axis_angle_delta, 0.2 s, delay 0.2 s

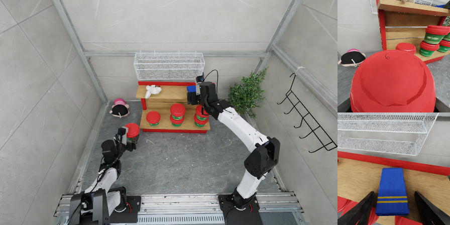R 499 -98 312, 88 18 -44, 20 -98 0, 80. L 326 269 158, 91 -38 -19, -38 -92 2, 77. Camera -118 64 879, 64 -1 -77, -1 -100 0

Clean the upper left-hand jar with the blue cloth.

right position: -7.2 -1.6 1.6; rotation: -0.16 0.17 -0.97 2.1; gripper: 8.0
left position: 0.2 0.3 0.2; rotation: 0.17 -0.63 0.75 0.9; gripper: 3.6
